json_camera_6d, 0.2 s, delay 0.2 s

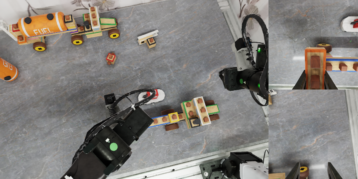R 318 -55 641, -7 -24 97, 99 -15 4, 49. L -50 128 616, -5 1 100, 98 -21 6, 31. Camera 759, 0 -27 -96
{"right": {"position": [0.318, -0.055, 0.641], "rotation": [-0.135, -0.958, -0.253, 0.988, -0.150, 0.038], "gripper": 0.049}, "left": {"position": [-0.050, 0.128, 0.616], "rotation": [-0.207, -0.978, -0.004, 0.977, -0.207, 0.055], "gripper": 0.031}}

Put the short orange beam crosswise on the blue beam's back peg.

{"right": {"position": [0.318, -0.055, 0.641], "rotation": [-0.137, -0.958, -0.253, 0.988, -0.151, 0.037], "gripper": 0.050}, "left": {"position": [-0.051, 0.130, 0.617], "rotation": [-0.204, -0.979, 0.002, 0.977, -0.204, 0.061], "gripper": 0.000}}
